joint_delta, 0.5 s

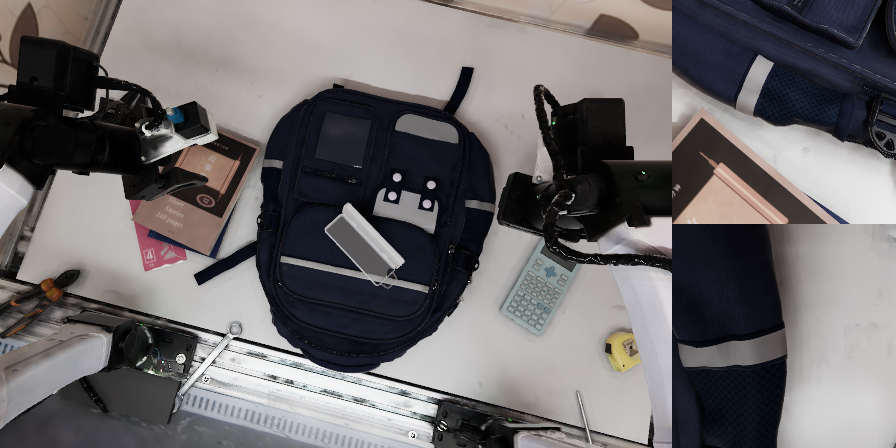R joints 14 99 84 -68 1 17, 335 -223 141, 13 2 -99, -4 -100 -3, 11. L joints 4 79 65 -61 33 61, 285 235 179, 27 -52 -81, -88 -47 1, 54. Camera 154 1 749, 16 4 -99, 24 -97 0

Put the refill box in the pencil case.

R408547560509476584497 L460576569415568672501
